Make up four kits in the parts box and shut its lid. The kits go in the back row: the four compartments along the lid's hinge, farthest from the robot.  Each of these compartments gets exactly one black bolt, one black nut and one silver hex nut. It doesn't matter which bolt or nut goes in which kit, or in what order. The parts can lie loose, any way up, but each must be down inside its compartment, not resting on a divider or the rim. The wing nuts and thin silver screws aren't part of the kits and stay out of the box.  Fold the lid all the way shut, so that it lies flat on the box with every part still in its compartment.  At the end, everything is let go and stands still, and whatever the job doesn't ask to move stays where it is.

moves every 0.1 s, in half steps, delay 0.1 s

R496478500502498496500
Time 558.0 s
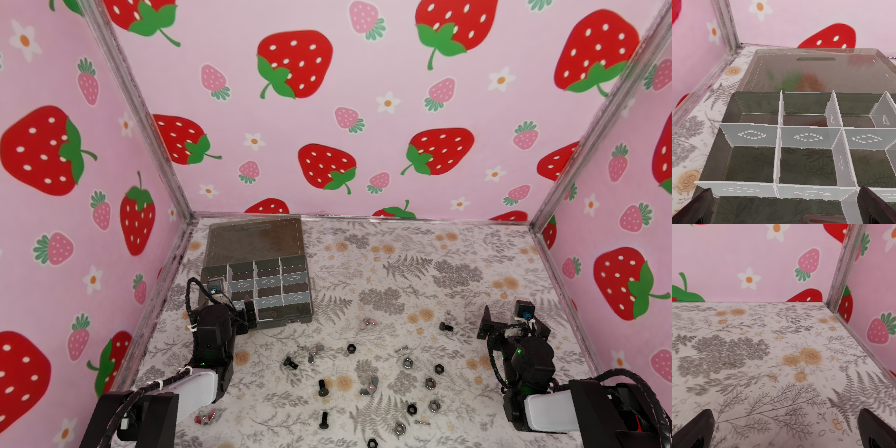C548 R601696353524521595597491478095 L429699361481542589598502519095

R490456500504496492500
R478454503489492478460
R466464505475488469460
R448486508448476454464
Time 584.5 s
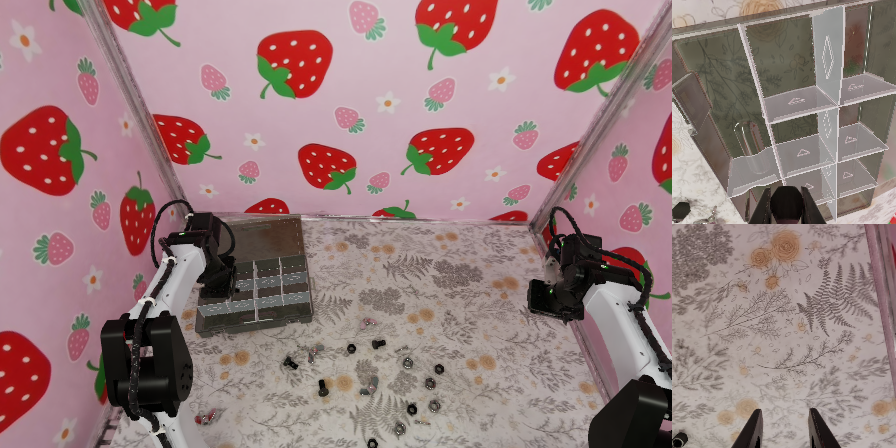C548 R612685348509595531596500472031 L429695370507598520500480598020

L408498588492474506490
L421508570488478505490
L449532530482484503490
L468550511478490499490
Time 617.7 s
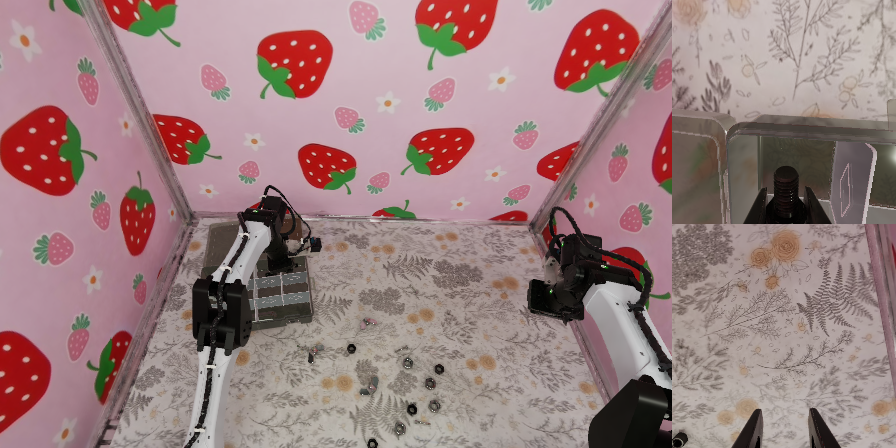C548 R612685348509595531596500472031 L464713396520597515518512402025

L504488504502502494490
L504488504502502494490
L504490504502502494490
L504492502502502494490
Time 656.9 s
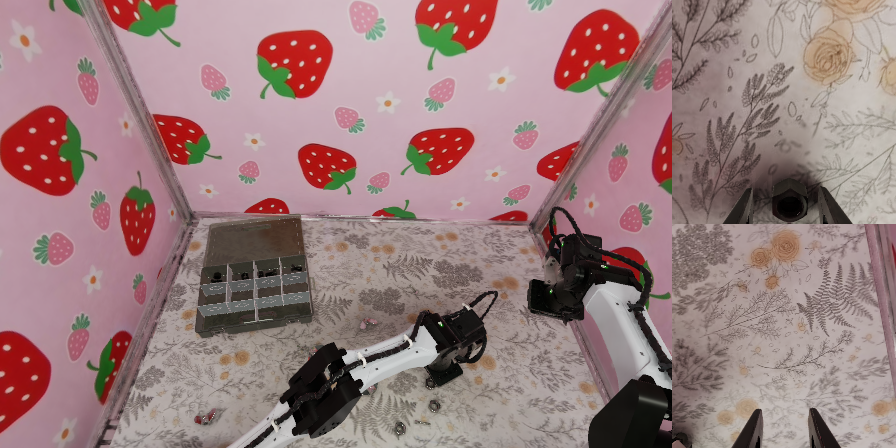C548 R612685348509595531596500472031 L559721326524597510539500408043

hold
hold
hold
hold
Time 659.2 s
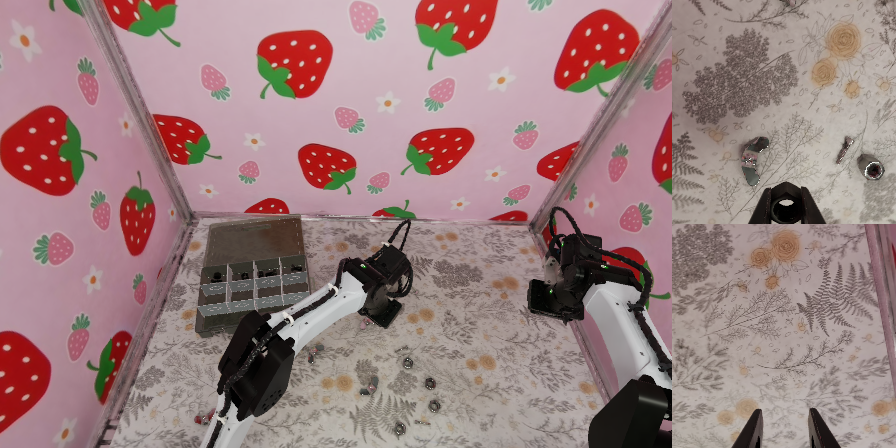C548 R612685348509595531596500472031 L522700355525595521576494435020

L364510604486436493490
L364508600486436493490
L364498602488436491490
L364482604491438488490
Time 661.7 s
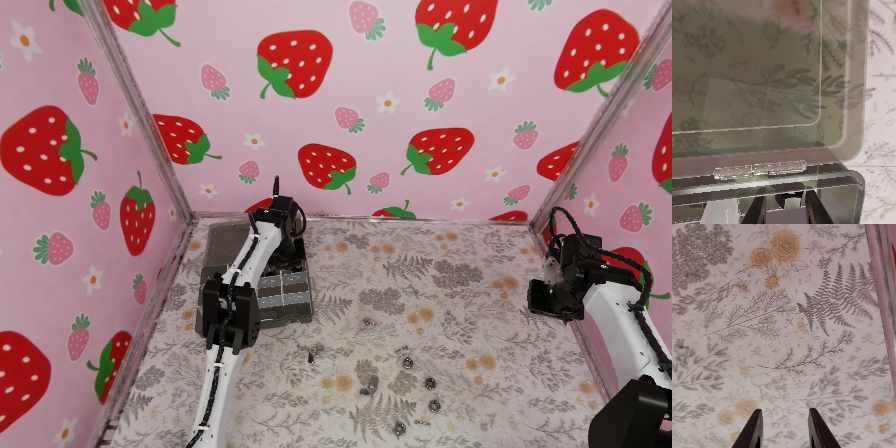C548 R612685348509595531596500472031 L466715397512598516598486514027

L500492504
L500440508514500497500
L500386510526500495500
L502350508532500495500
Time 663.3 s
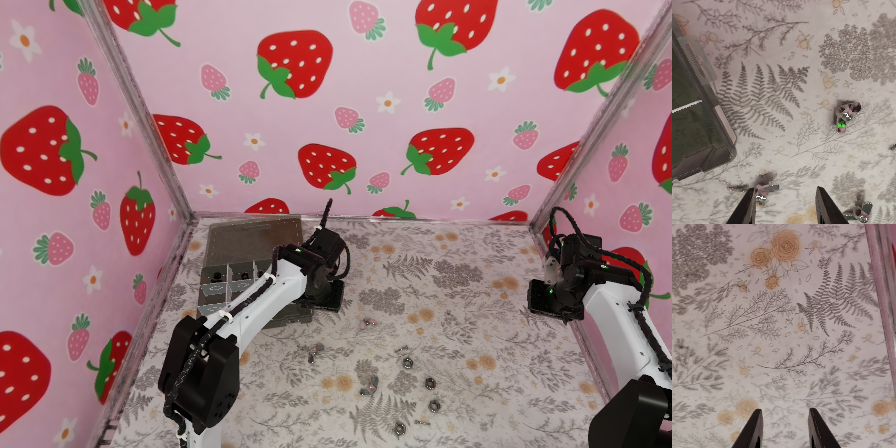C548 R612685348509595531596500472031 L494694353519596519595487473040

L592502366510558510500
L592522366505560512500
L588546362501560518500
L588544362501562516500
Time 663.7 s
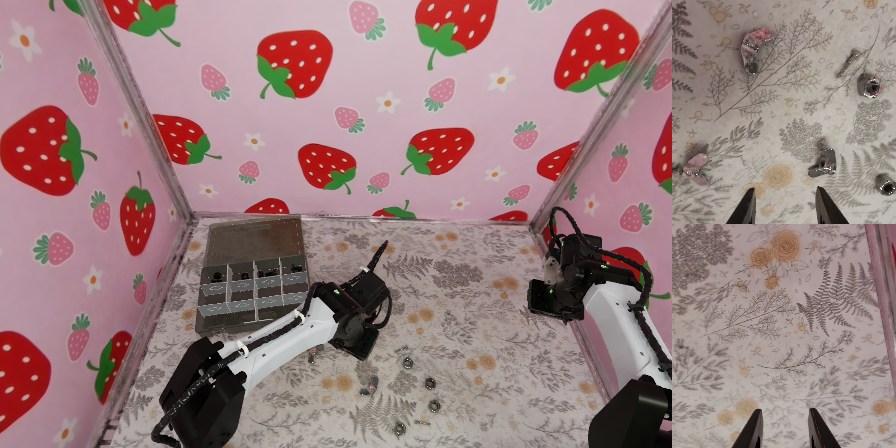C548 R612685348509595531596500472031 L511698328519597512582491444040

L588540360503562514500
L578540372501556514500
L571538389503550512500
L557538421502536510500
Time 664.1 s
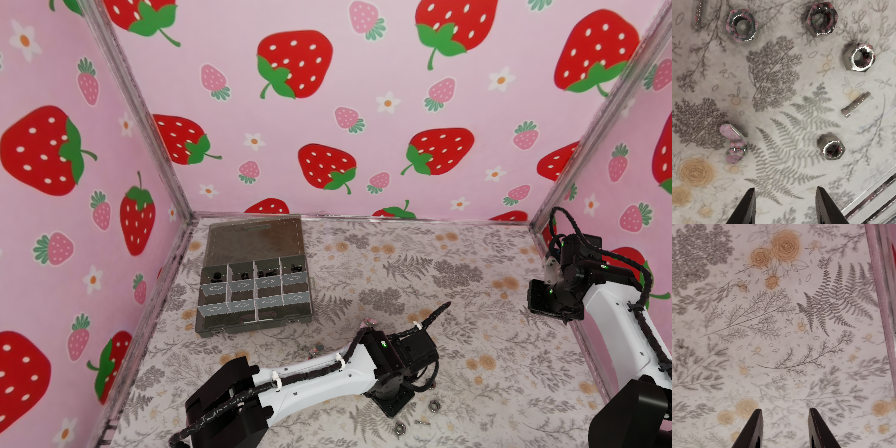C548 R612685348509595531596500472031 L525704303516599504560494420040

L544534446500528510500
L527526475502516508500
L518522493502510508500
L506512502502506506500
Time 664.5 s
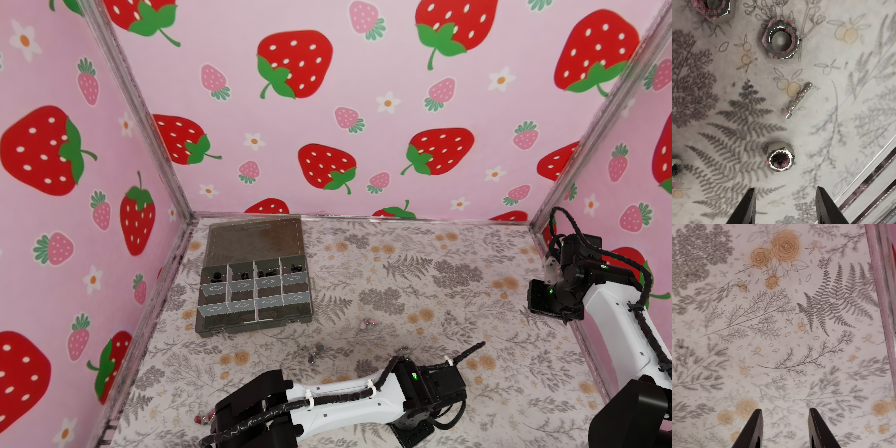C548 R612685348509595531596500472031 L532710293512599501549495413040

L504506504502504504500
L502500506
L500500504
L500500504
hold
L502500504
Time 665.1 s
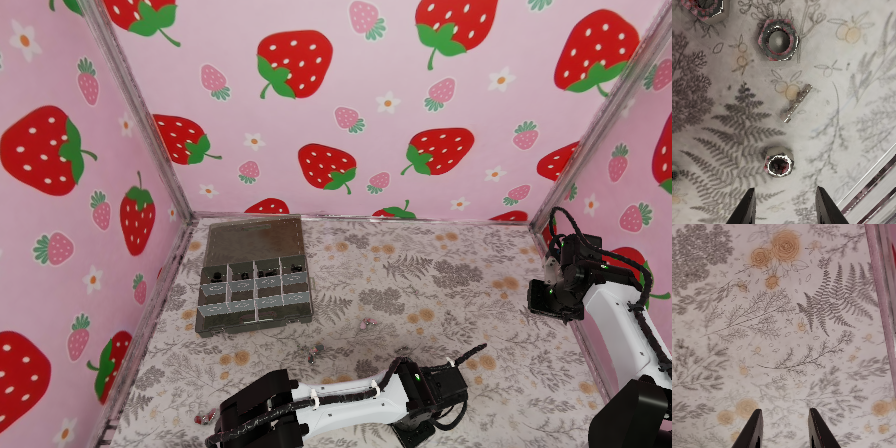C548 R612685348509595531596500472031 L532711293511599501548496412040

L500502504
L498502504
L496502502
hold
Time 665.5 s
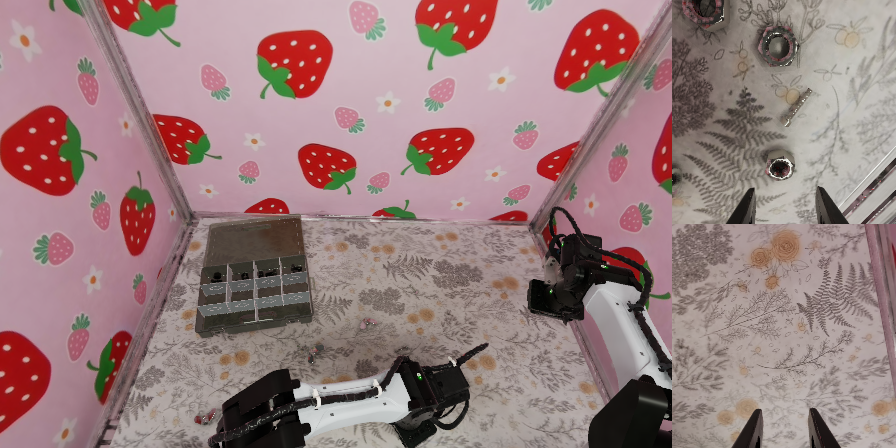C548 R612685348509595531596500472031 L533711294510599502547497412040

hold
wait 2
L498506500500506502500
L496512500500512502500
L494526498500518506500
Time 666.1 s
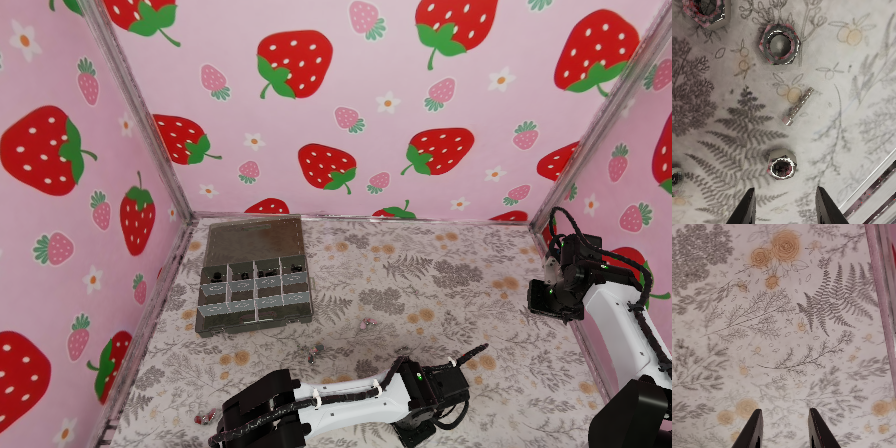C548 R612685348509595531596500472031 L533711294510600502546497411040

L492538498500522510500
L490550496499522512500
L490554498497522514500
L494542498498514510500
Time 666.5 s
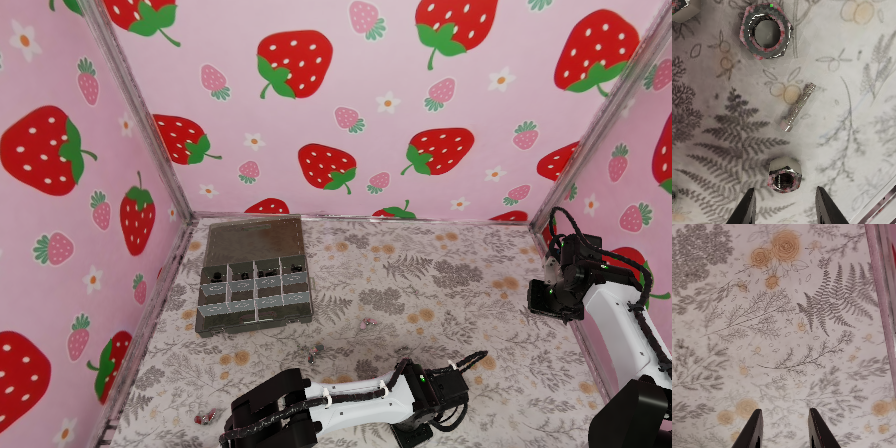C548 R612685348509595531596500472031 L531716294504600501537499407040

L498528498498510506500
L504510500
L506502502
L508500502
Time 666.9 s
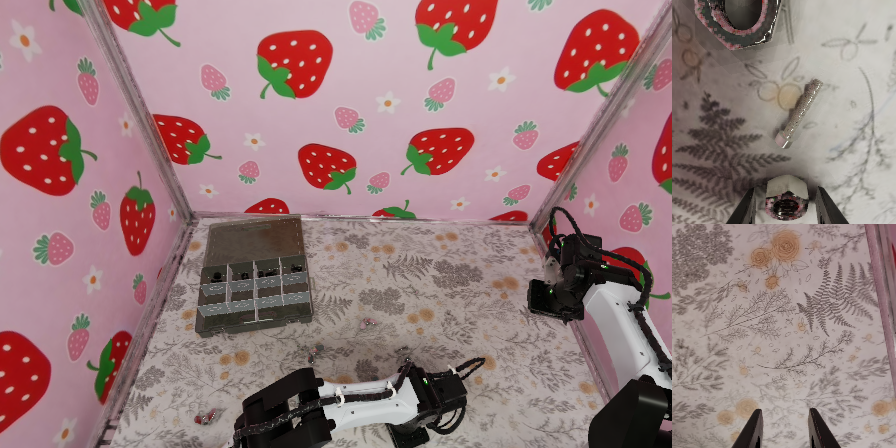C548 R612685348509595531596500472031 L530721294500600499533500406040

L508500502
L506500502
L506500502
L504500500
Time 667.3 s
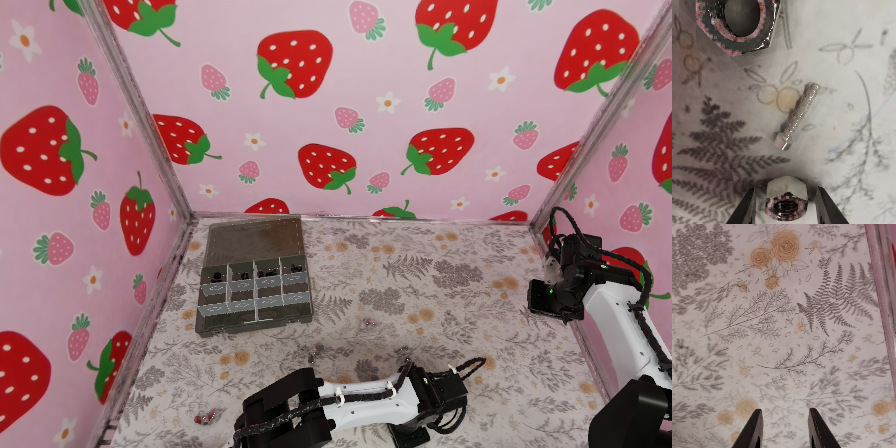C548 R612685348509595531596500472031 L531721294500600500532499405040

hold
hold
hold
L500500500500500500460
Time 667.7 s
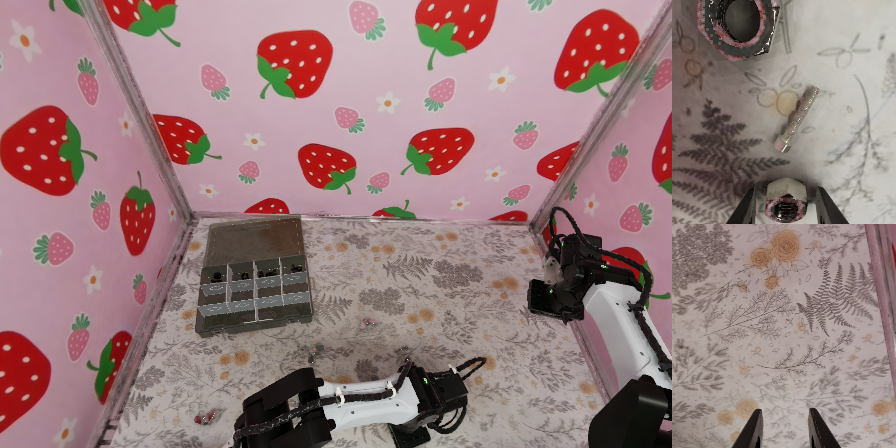C548 R612685348509595531596500472031 L531721294501600500532499405040

L500500500500500500460
L500500498500500500477
L500500498500500500477
L500500500500500500477
L506456502503498488490
L514410503507498476490
L508378506509498468490
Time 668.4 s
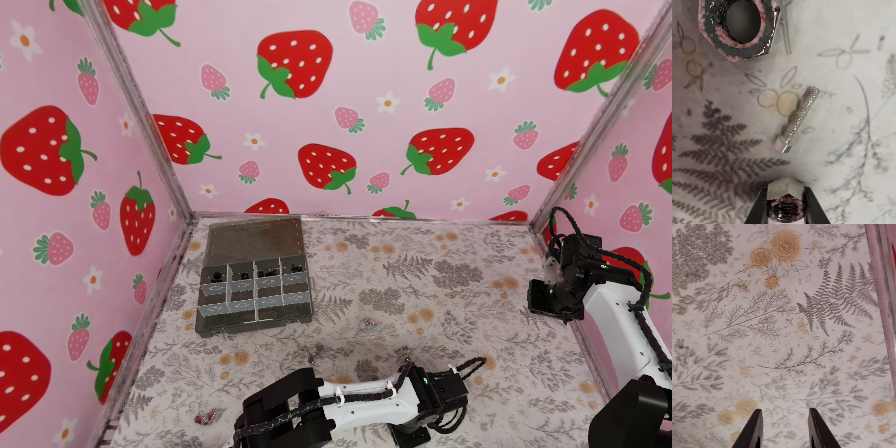C548 R612685348509595531596500472031 L531720294502600500532500405024

L500356506510498462490
L469372517511492468490
L443398531507486476490
L411438560503474488490
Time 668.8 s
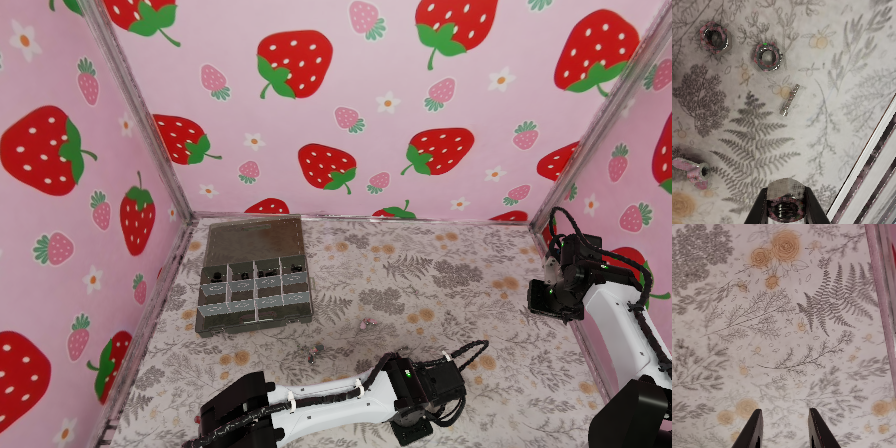C548 R612685348509595531596500472031 L531701295519598506533499406024

L391462579502466494490
L370480594498458500490
L360488598496454502490
L354486602496450502490
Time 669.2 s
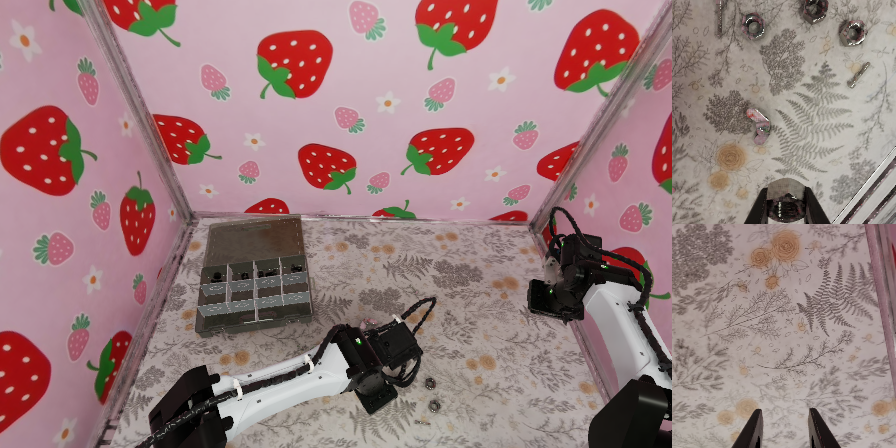C548 R612685348509595531596500472031 L514696310519598510552499415024

L352486599498448502490
L354502595492446506490
L354522591486446511490
L354520593488444509490
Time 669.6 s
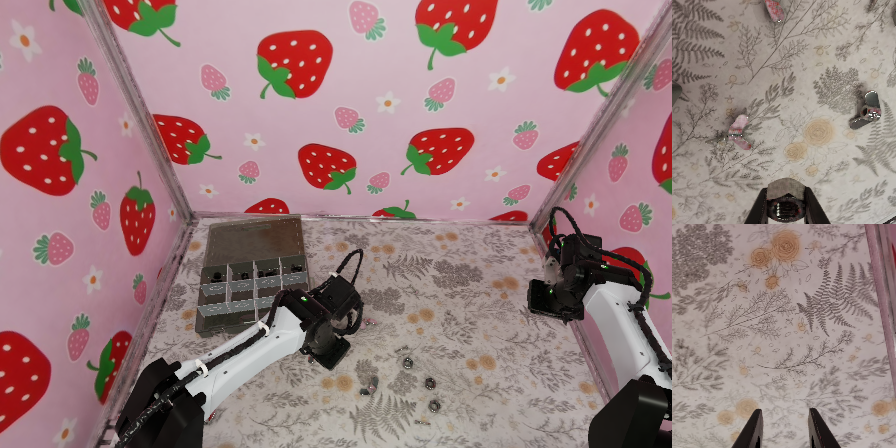C548 R612685348509595531596500472031 L490695329513598514577499436024

L356512592490444506490
L362492598498448502490
L365476606502450500490
L365478606504452500490
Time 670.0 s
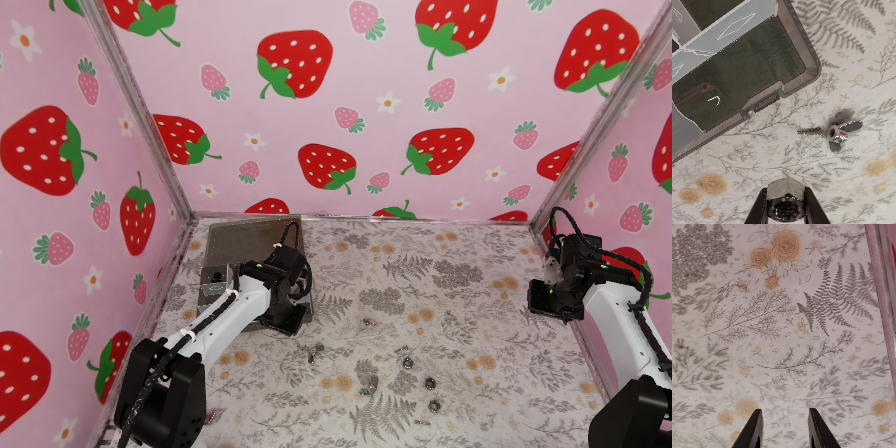C548 R612685348509595531596500472031 L465698346506599512594499465024

L362484604502454502490
L362486598500460502490
L362486598500462502490
L362484596502466504490
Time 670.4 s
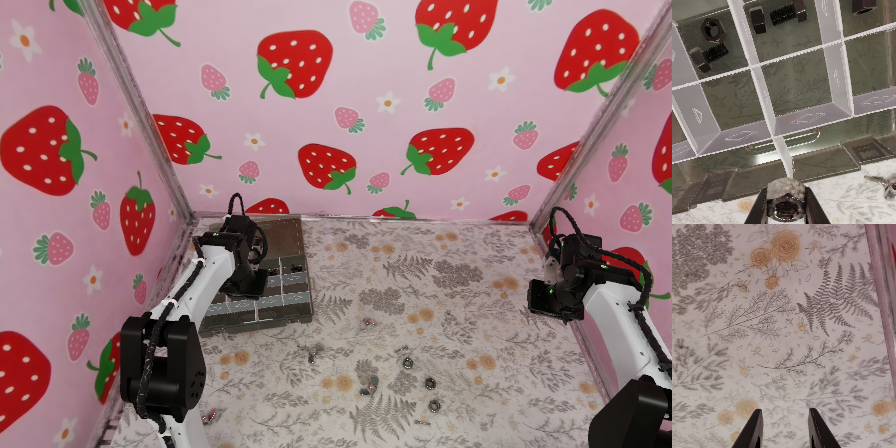C548 R612685348509595531596500472031 L442696365502599515600499492024

L364486592502468504490
L381492579498474504490
L395502567496480502490
L428524539488486503490
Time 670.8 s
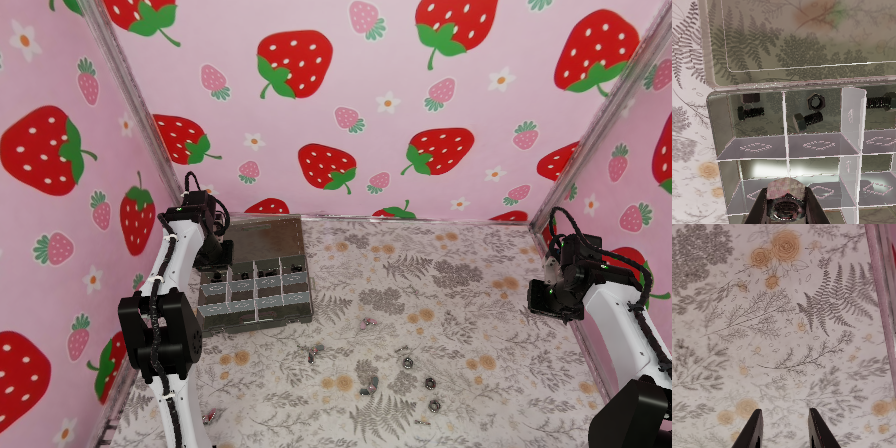C548 R612685348509595531596500472031 L420694384498598520599500510024

L451542516482492501490
L478564495476496499490
L491578486474500497490
L499578482476500497490
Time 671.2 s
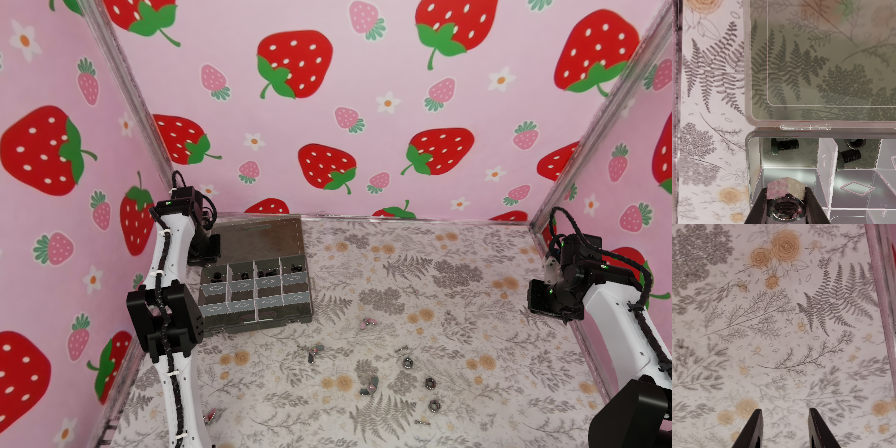C548 R612685348509595531596500472031 L411701390497599514599501516024

L499570488480500497490
L500548492486500499490
L498530496492500500490
L498512494
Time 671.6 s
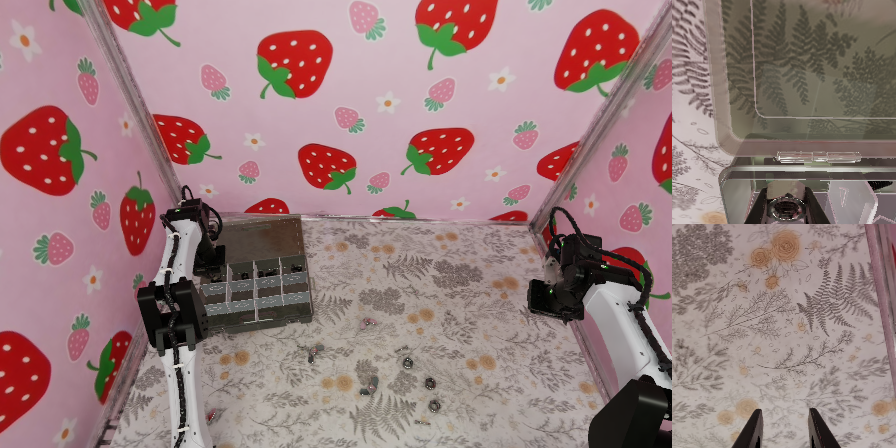C548 R612685348509595531596500472031 L411713389499600504599501516024

L498500494
L498500494
L498500494
L498500494
L498500494
L498500494
L500500494
L500500494
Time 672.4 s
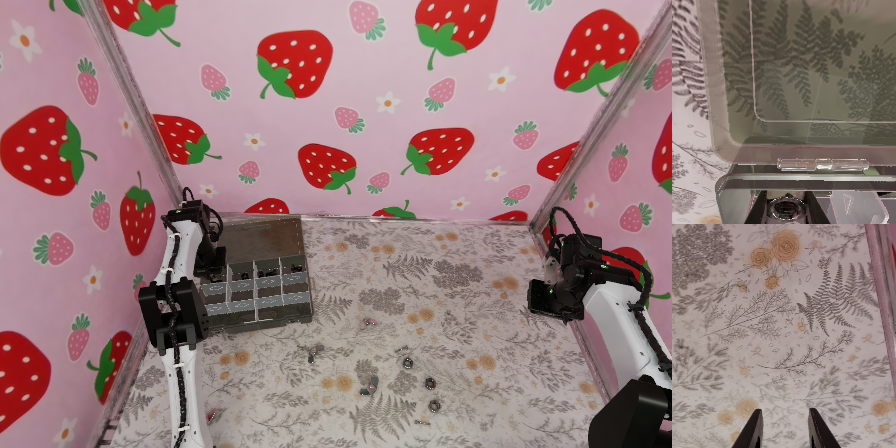C548 R612685348509595531596500472031 L411714389498600503599501516024

L500500496
L500498496
hold
hold
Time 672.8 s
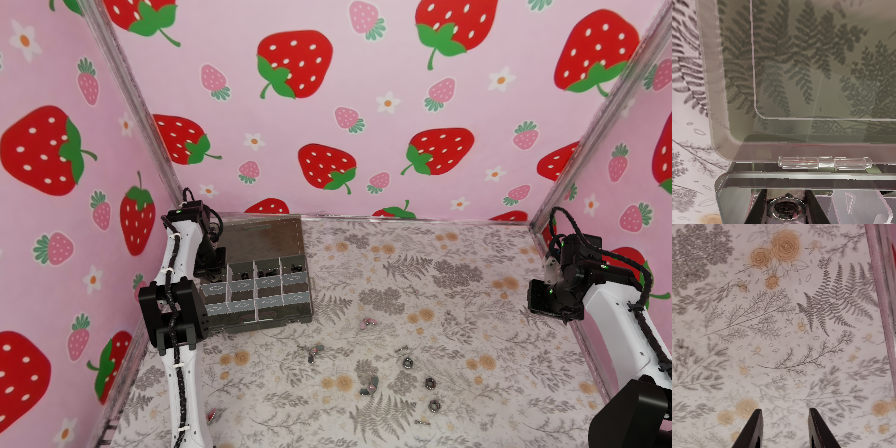C548 R612685348509595531596500472031 L411714388498600502599501516024

hold
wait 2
L500498502502500500514
L500498502502500500507
L500498502502500500506
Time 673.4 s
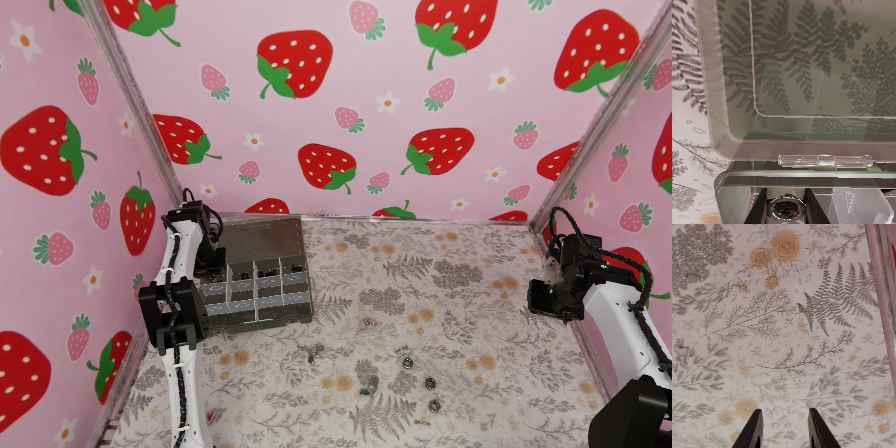C548 R612685348509595531596500472031 L411714388498600502599501515029

hold
L500498504
L500496504
L500494502
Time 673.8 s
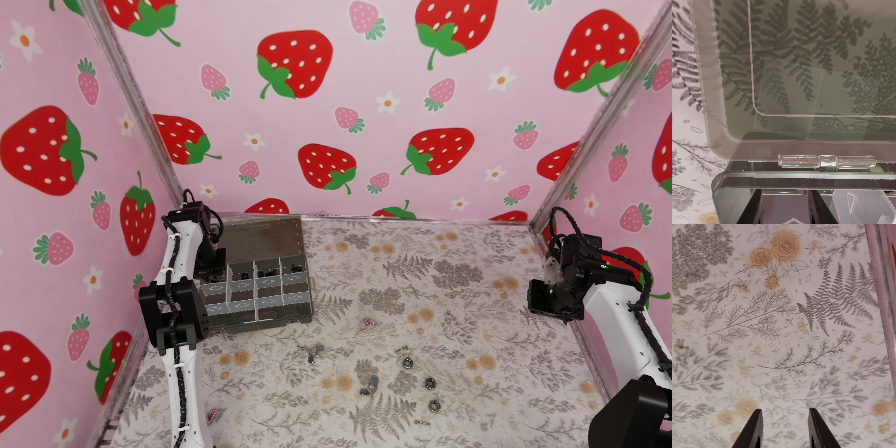C548 R612685348509595531596500472031 L411715387498600501599501515031

L498444506512500501500
L498394510524500503500
L498356508532500505500
L500340504536500506500
L516362493532500505500
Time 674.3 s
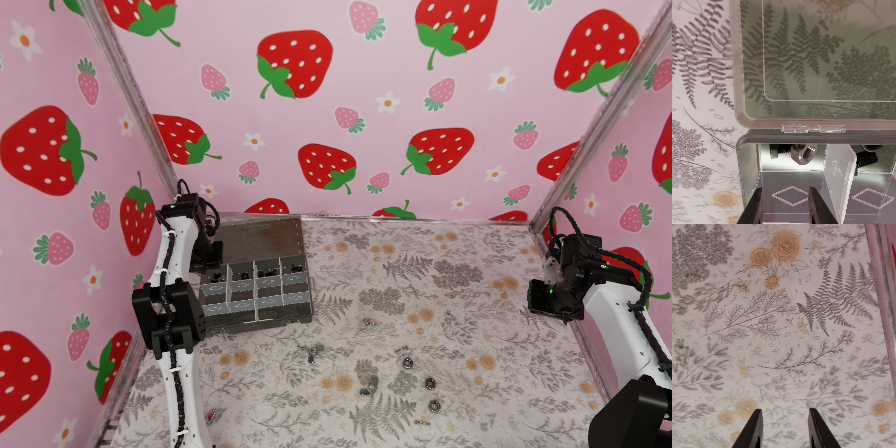C548 R612685348509595531596500472031 L411702388497599510599502516031

L531396485524502503500
L563444471514502499500
L593474470510504498500
L626498458506506496516
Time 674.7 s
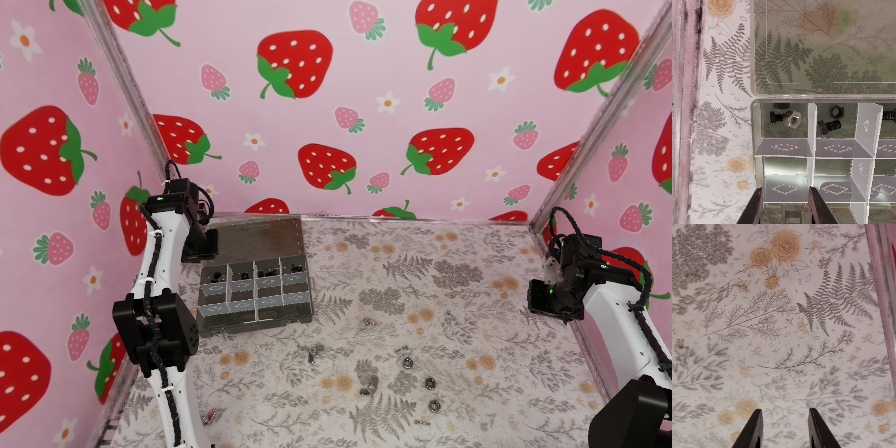C548 R612685348509595531596500472031 L416687383496598521599501514031

L642504458506506494516
L650506455508506494509
L652504455508506494500
L652506453508508494500
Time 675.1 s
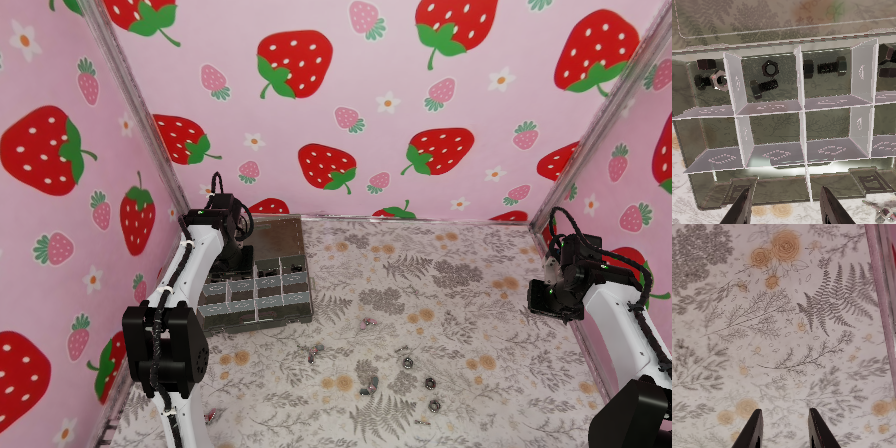C548 R612685348509595531596500472031 L440689372500598518600499505046

L652506451508508494500
L652530449500508496500
L654554447492508498500
L652550445492508498500
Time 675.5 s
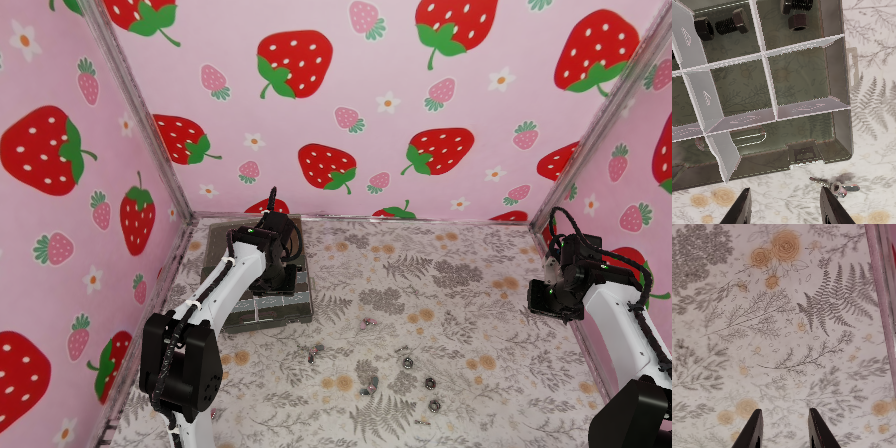C548 R612685348509595531596500472031 L466693362503599517600497494046

L652546441494510498500
L649542439494508498500
L651536437494508498500
L653534439494506498500
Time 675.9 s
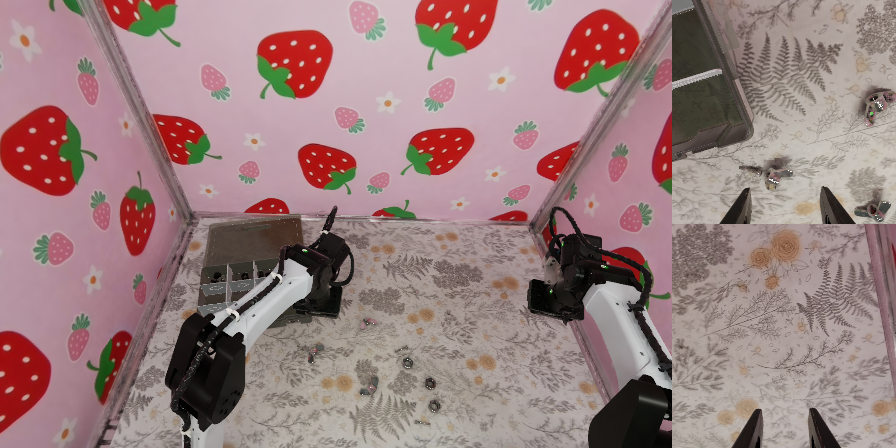C548 R612685348509595531596500472031 L491697350506599513598496483046

L658528443496504496500
L656524441498502496500
L653524435496502496500
L637532440494498498500
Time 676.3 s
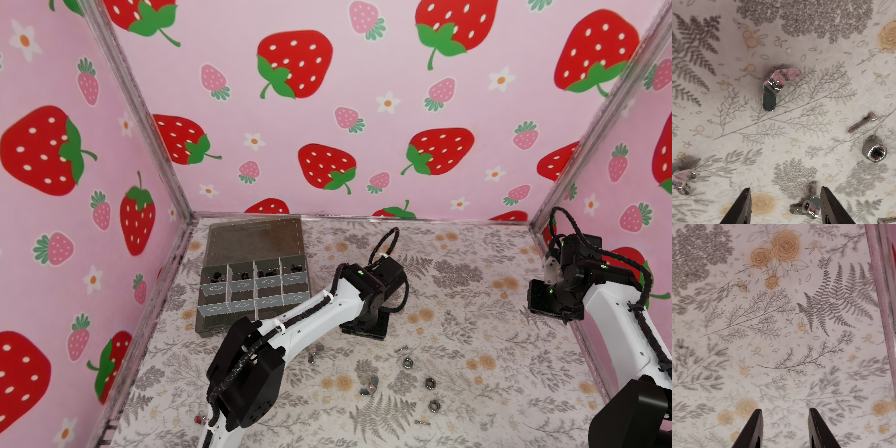C548 R612685348509595531596500472031 L518701340510599512596493474046

L622540445492496502500
L586554458488494507500
L561562467488492511500
L527574479487492515500
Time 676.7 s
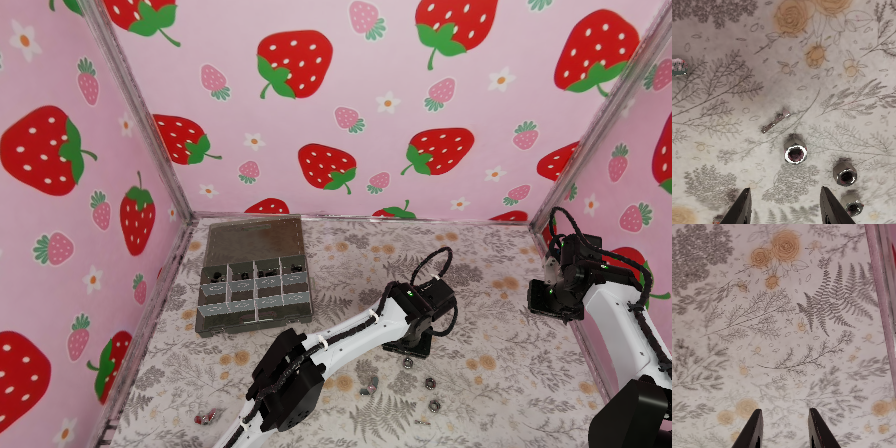C548 R612685348509595531596500472031 L539705332513599511595491471046

L509580486487494517500
L498576492489494515500
L498568492491496514500
L500550496492496510500
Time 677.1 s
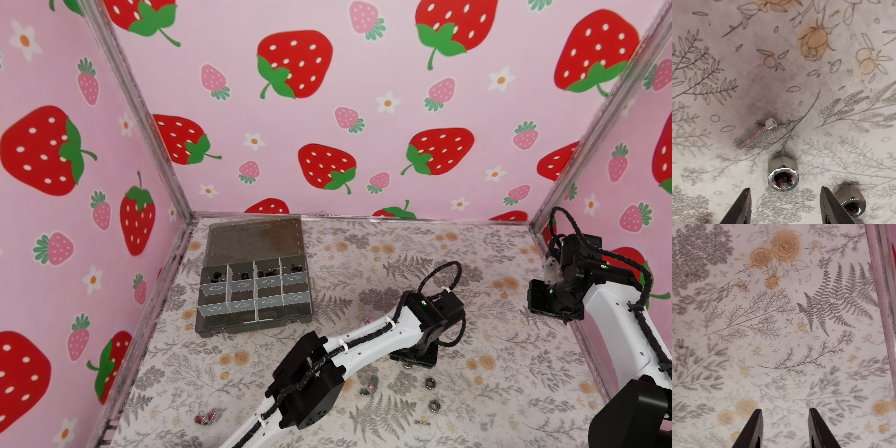C548 R612685348509595531596500472031 L541715330506600507596496473046

L500540496494496508500
L498528496494496506500
L498522496496496504500
L498520496496496504500
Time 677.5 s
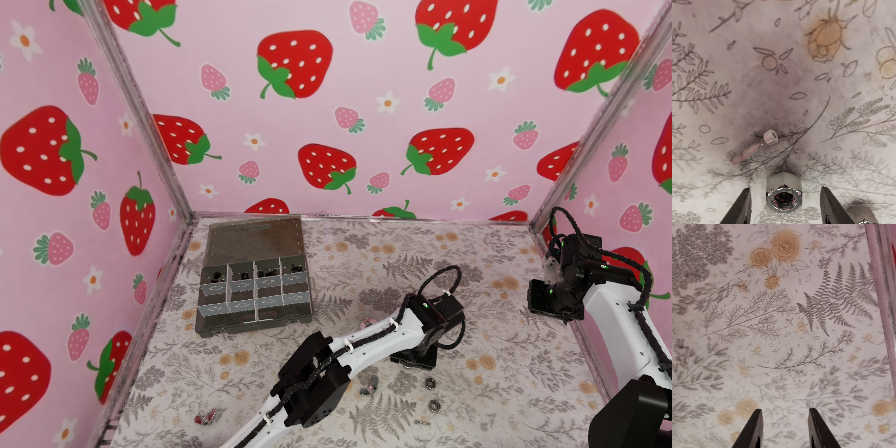C548 R612685348509595531596500472031 L541719330504600506596497473046

L498520496496496504500
L498520496496496504500
L498520496496498504500
L498520496496498504500
L498514496
L500504498
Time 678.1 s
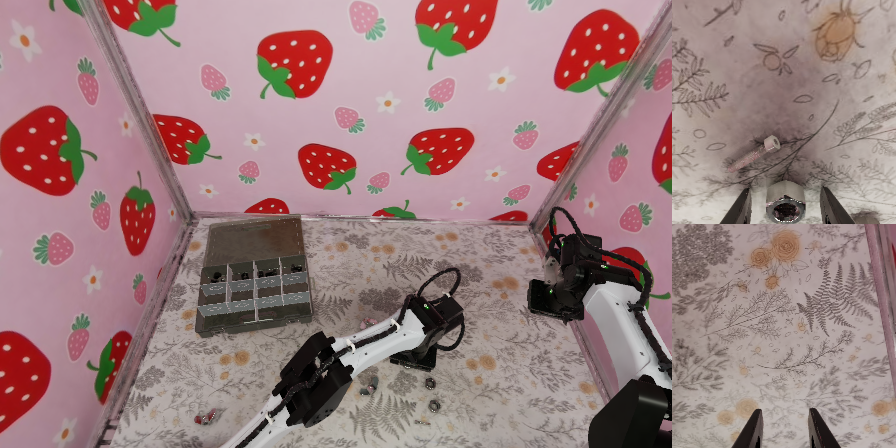C548 R612685348509595531596500472031 L541721330503600505597499474046

hold
hold
hold
hold
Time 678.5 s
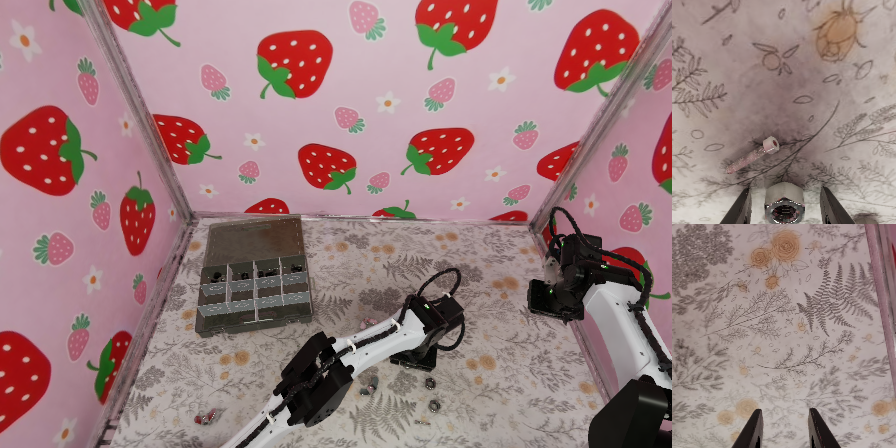C548 R612685348509595531596500472031 L541721330503600504597499475046

hold
hold
L500502500500500500460
L500500500500500500460
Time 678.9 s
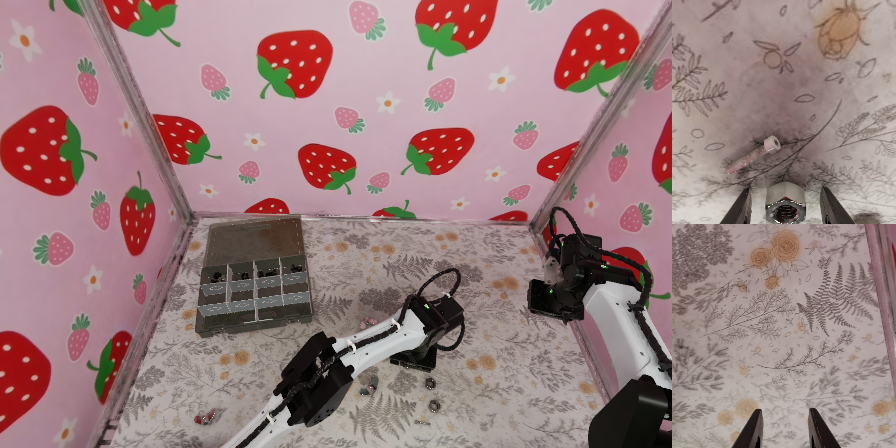C548 R612685348509595531596500472031 L541721330502600504597499475036

L500500500500500500474
L500500500500500500478
L500500500500500500478
L500500500500500500478
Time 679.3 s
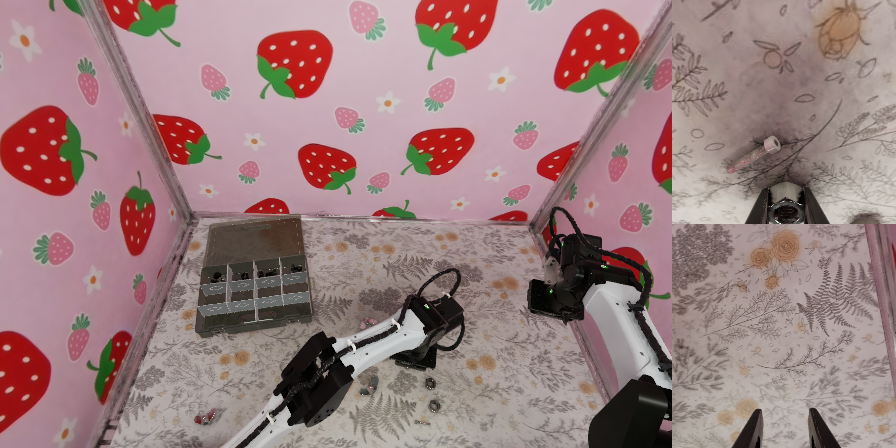C548 R612685348509595531596500472031 L541721330502600504597499475023

L504450502506500490490
L510400506511500481490
L502374510515500477490
L493350512517500473490
L461360524517498475490
L434384539515496481490
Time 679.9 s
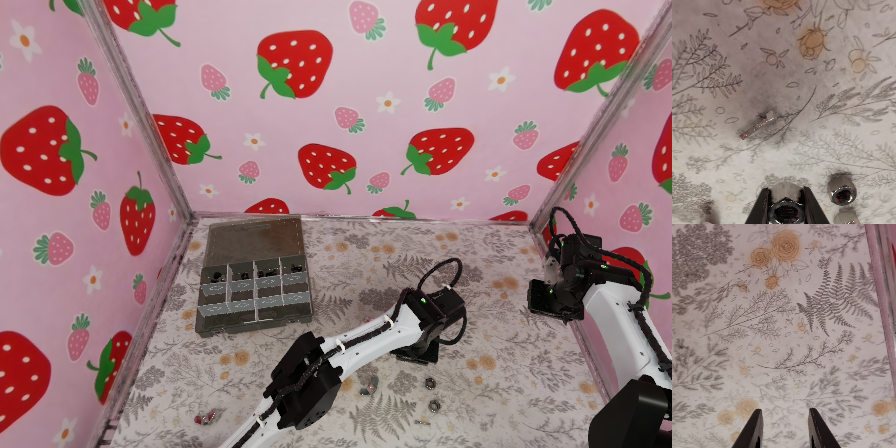C548 R612685348509595531596500472031 L541709330509599508597493475023

L395422563514492489490
L373446582514490493490
L356460590514490497490
L354458597516490497490
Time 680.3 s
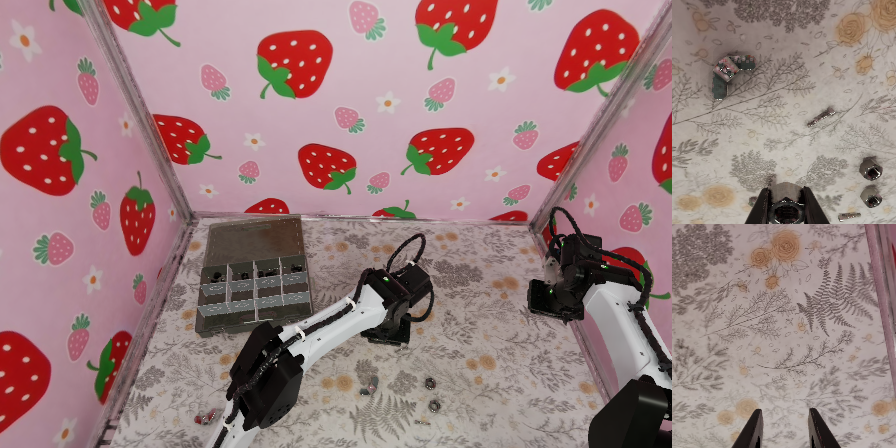C548 R612685348509595531596500472031 L522700338510599510598492482023

L354454599518490497490
L352452597520490499490
L348480595512490503490
L346508593504488510490
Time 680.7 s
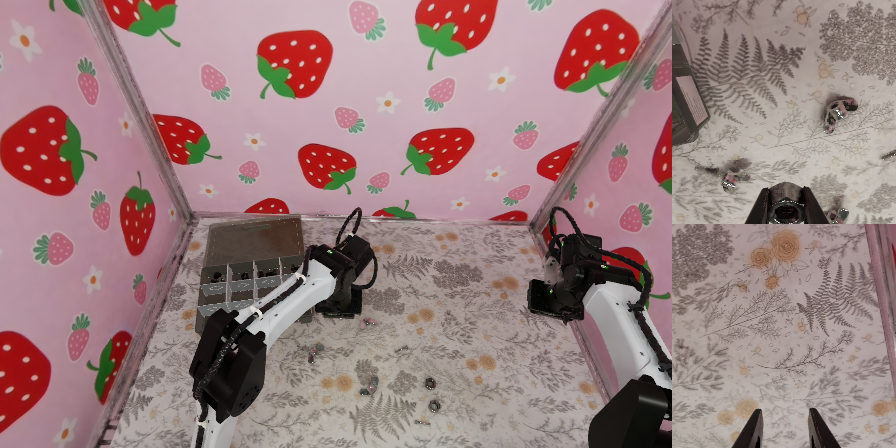C548 R612685348509595531596500472031 L497697353507599513600494493023

L344506591504488510490
L342498589506488510490
L344484591508490508490
L344468593512492507490
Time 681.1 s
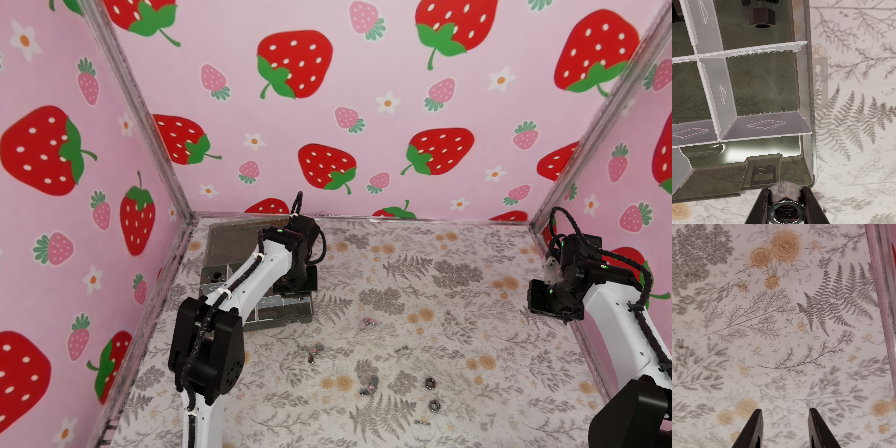C548 R612685348509595531596500472031 L471699367503599513600497506023

L346468593512492507490
L346472585508494508490
L363486572504498508490
L379494561500500508490
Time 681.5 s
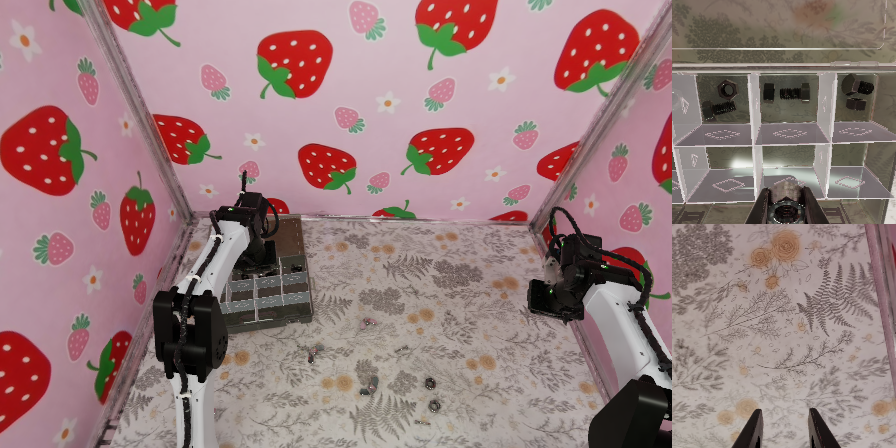C548 R612685348509595531596500472031 L445695383500598519599497516023

L414516538494504508490
L441532525490504506490
L472556505484506505490
L488570501482506503490
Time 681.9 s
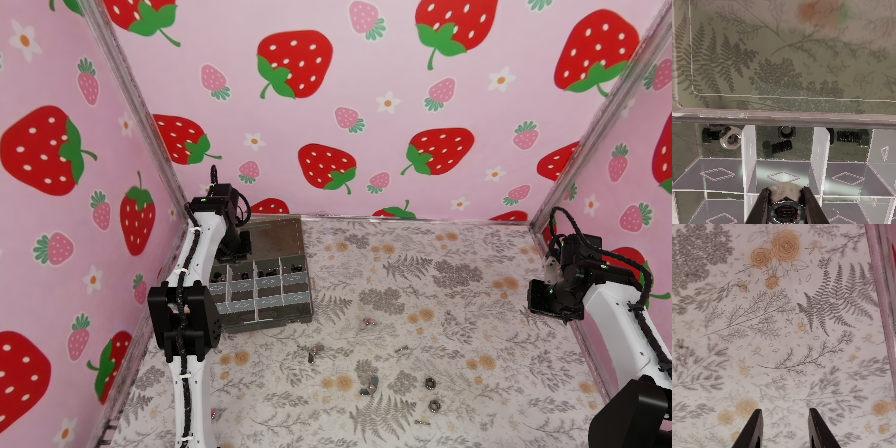C548 R612685348509595531596500472031 L430699391497599516598500518023

L494572498484506503490
L496566500486504503490
L496542504492504502490
L494524508
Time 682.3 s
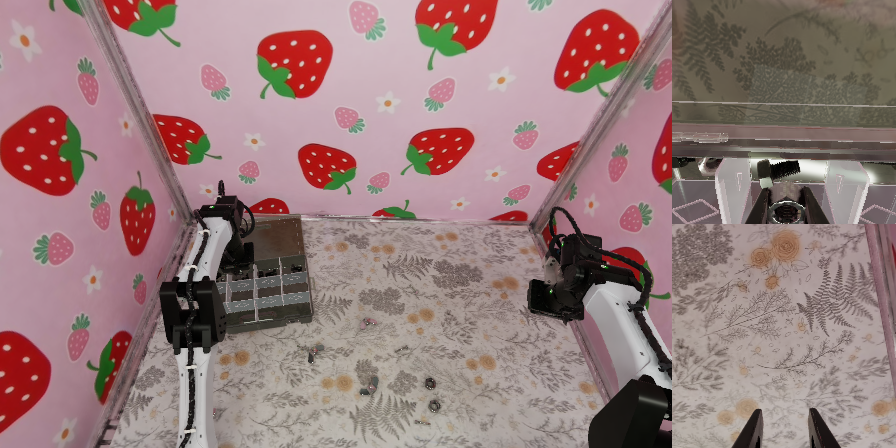C548 R612685348509595531596500472031 L430712390498600505599502517023

L494504506
L494494506
L496494506
L496494504
L494494504
L494494504
L496492504
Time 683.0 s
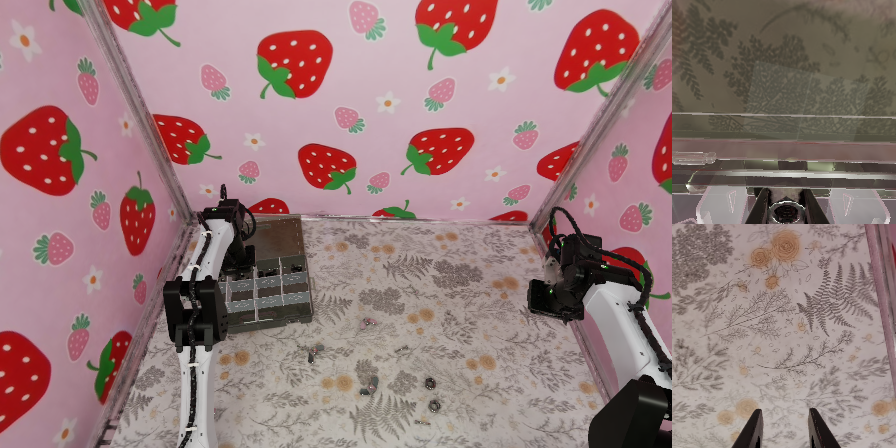C548 R612685348509595531596500472031 L430715390498600504599502516023

L496492504
L498492502
L498492502
L498490502
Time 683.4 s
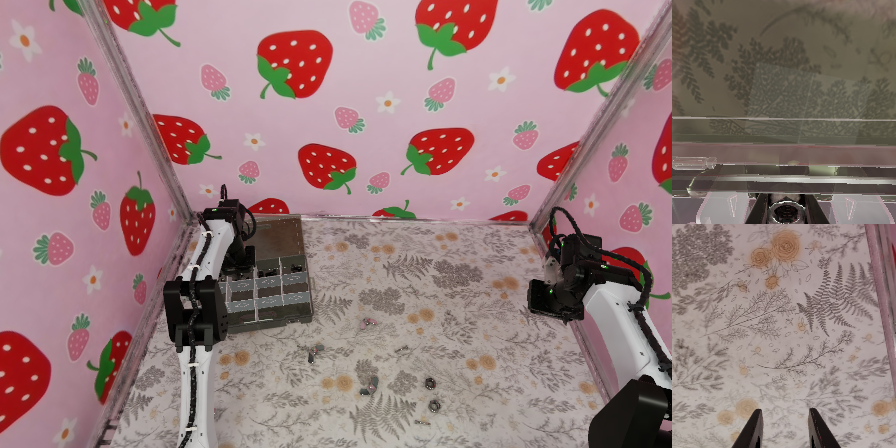C548 R612685348509595531596500472031 L430715390497600504599503515023

L498486502
L498486502
L498486502502500500514
L500488502502500500507
L500490502502500500506
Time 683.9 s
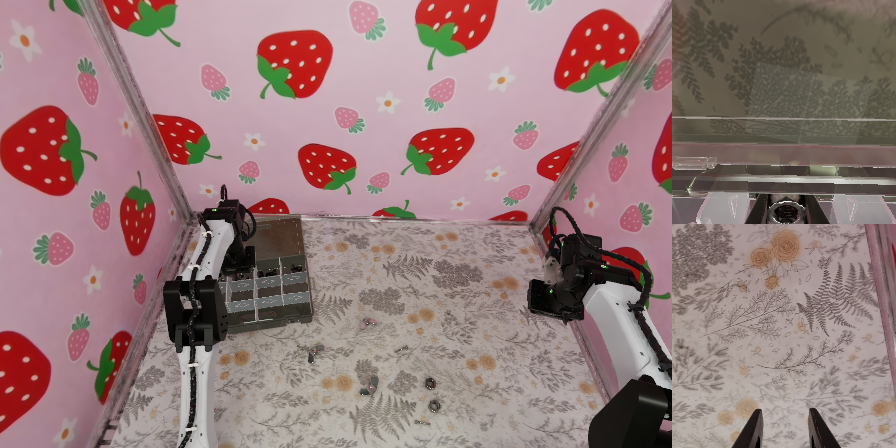C548 R612685348509595531596500472031 L430715390497600504599503515028

L500490504
L500490504
L500494504
hold
